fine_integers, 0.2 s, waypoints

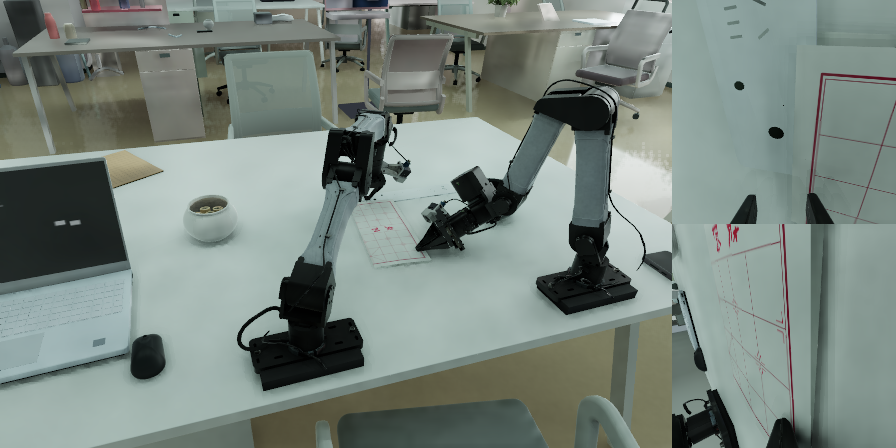R 229 -34 14, 15 82 -55, -10 -55 -83, 0. L 493 9 37, 31 -2 -95, -95 10 -31, 31. Camera -555 434 631, 81 -26 -53, -30 -95 1
22912,-3438,1397,-21512,1928,-994,0,49333,857,3659,-19477,21570,-3294,3081

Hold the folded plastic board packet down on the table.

22838,-3681,1116,-21683,2142,-920,0,49424,861,2697,-19587,21681,-3141,3076
